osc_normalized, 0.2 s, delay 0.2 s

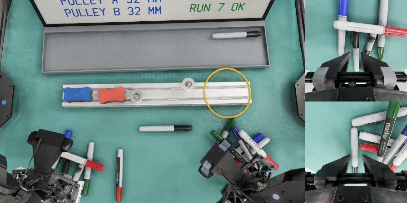R -207 -206 13, 2 -4 -100, 76 -65 4, 30. L -203 239 26, 2 1 -100, -22 -98 -1, 25. Camera -130 1 681, 20 0 -98, 0 -100 -1

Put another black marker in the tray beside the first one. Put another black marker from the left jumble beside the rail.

[-0.012, 0.016, 0.015, 0.015, 0.008, 0.001, 0.12, 0.000, -0.003, -0.015, 0.000, 0.000, 0.000, 0.25]
